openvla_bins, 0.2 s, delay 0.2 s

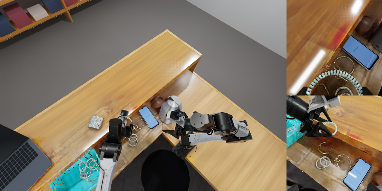R 115 134 724, -83 3 56, 27 -86 44, 79. L -98 153 855, 19 -32 93, 96 24 -11, 63. Camera 1092, 0 -45 -89

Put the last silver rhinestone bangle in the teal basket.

128 128 128 128 128 128 214 118 143 124 129 127 127 157
